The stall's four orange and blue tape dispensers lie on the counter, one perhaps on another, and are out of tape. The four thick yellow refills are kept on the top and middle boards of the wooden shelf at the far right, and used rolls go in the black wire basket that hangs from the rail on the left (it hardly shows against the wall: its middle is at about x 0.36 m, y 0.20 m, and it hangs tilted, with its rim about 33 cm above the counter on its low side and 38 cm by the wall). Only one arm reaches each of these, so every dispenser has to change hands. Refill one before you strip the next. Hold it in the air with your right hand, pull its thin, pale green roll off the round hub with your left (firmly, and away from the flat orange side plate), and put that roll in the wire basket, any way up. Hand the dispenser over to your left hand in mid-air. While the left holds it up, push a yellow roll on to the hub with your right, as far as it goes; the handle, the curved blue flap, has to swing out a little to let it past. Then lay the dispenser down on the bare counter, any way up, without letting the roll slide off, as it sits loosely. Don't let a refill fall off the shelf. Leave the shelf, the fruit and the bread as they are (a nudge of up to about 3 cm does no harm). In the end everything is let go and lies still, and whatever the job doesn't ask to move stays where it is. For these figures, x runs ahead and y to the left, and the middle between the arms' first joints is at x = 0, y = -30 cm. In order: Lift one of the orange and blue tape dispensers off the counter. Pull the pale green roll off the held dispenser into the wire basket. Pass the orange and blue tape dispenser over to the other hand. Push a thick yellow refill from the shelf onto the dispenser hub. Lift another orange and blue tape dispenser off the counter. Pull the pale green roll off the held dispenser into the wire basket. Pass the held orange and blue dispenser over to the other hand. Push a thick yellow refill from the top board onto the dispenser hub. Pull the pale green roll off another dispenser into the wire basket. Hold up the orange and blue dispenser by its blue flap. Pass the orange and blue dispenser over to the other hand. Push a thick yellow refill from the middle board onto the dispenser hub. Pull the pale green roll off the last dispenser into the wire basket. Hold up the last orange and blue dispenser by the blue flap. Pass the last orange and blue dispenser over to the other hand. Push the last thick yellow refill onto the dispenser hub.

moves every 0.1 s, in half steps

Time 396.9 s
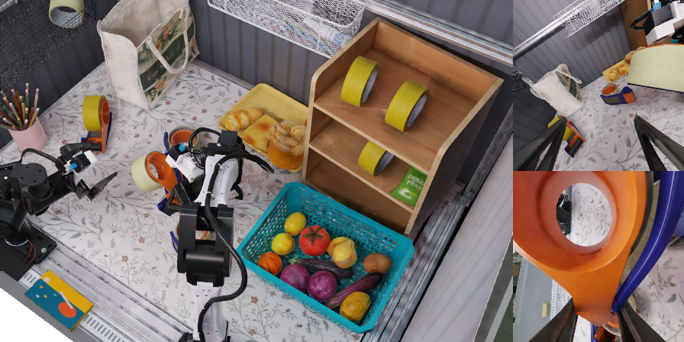C555 R449786427427568508551546572047 L411771447572511568556548433089

R482444470521494546490 L532468449518524509500
R484442476520496542490 L537464446519526506500
R483444480519496540490 L537464446521526506500
R483450480516496537490 L536470448519524506500
R485454488514498531490 L534470451518522504500
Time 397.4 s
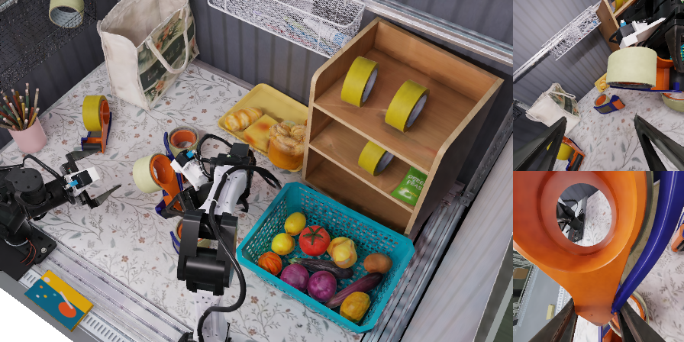C555 R449782423418556511544549575047 L417766436582509557541560431089

R485458492512498523490 L532472456518522503500
R485462492511498520490 L530474458516522503500
R485464494510498518490 L527476461513520502500
R485466494510498518490 L523480469508516499500
R485466494508498518490 L522484470508516497500
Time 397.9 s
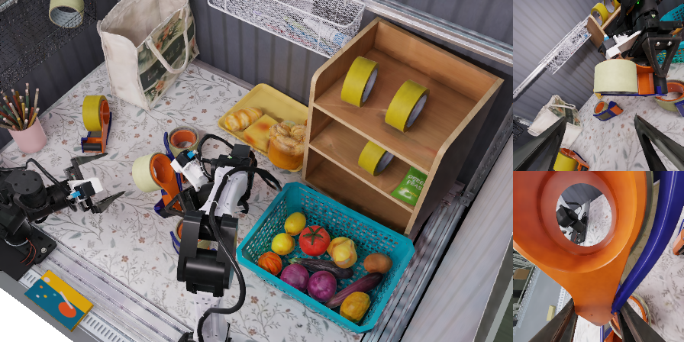C555 R448781422416553512542549576047 L421764431586508551533567434089

R488470496508498516490 L518486473506514498500
R491476499504498513490 L520484472506516498500
R493486498501500510490 L520484472506516498500
R496492499 L520484472506516498500
L518484473506516498500
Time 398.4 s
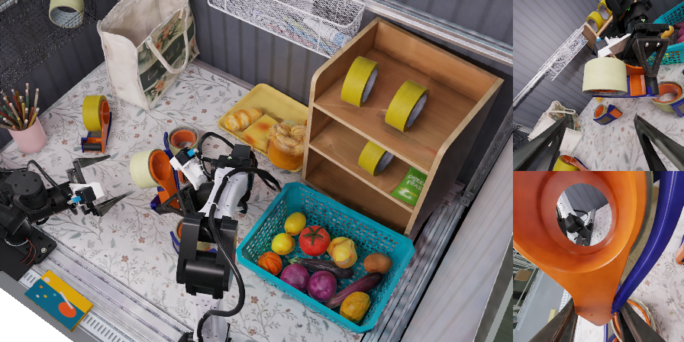C555 R447777422413547513538549578047 L423763429588507547529571435089

L515486476504514499500
L513488481501510497500
L511490484499508496500
L510492486499508498500
L509492489499508496500
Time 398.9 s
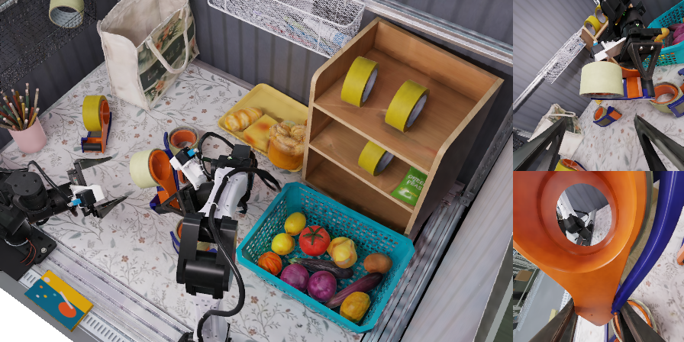C555 R446777422412546513538550578047 L423762427589507545527572436089

L509490489499508496500
L507492489499506496500
L506496494
L503496497
hold
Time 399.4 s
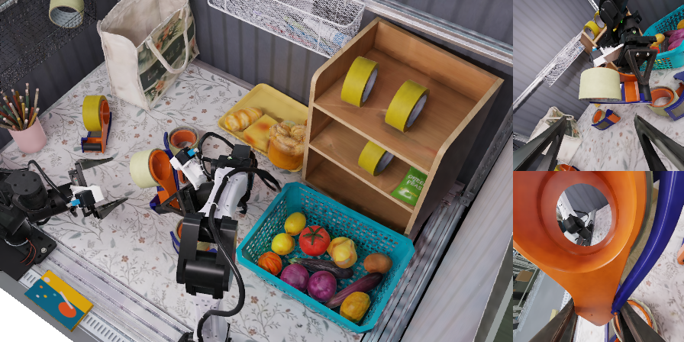C555 R446777422412546513538550578047 L424761426591505542526571435089

hold
hold
hold
L528482495501502502500
L557464488501504502500
L570458483503506503500
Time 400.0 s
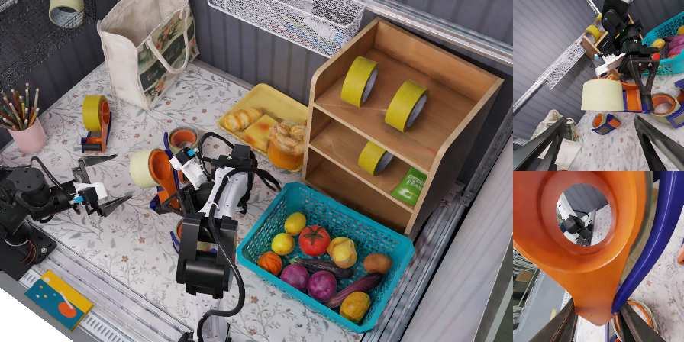C555 R446777422412546513538550578047 L430757424591505541526571434089

L568468484504508505500
L545492502503506503500
L529506518
L521526531499502498500
L520534534
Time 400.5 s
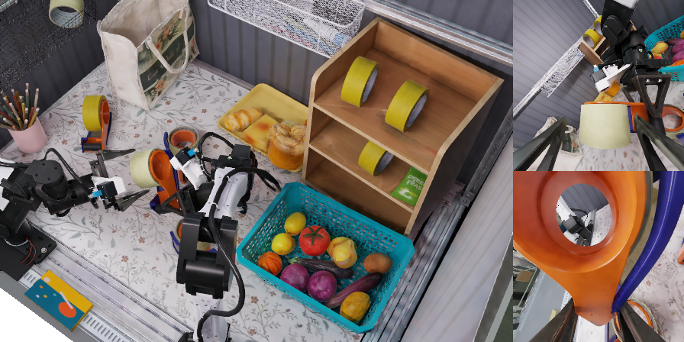C555 R446777422412546513538550578047 L438754427591505540525571434089

L515538527
L513538519503504503500
L510534518
L509534520
L504532520
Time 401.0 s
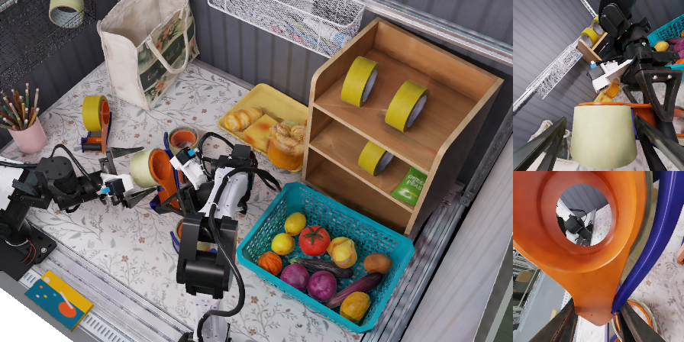C555 R446777422412546513538550578047 L441757430593504537523571434089

L502530518
L500528519
L501530523
L499528522
L495528516501496504500
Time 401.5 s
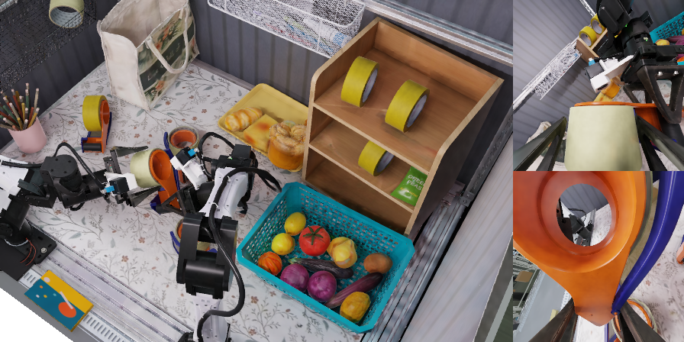C555 R447777422412546513538550578047 L443759432593504536523571434089

L489528512500494506500
L489526512500494506500
L489526512500494506500
L489526512500494506500
L489526512500494506500
L491526511500494506500
L491522511500494506500
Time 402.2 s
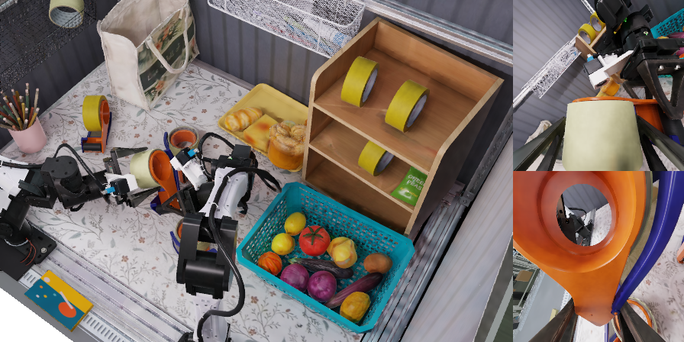C555 R447777422413547513538550578047 L442761433592506538522572434089

L494514508
L496508506
L498506501
L498504501
hold
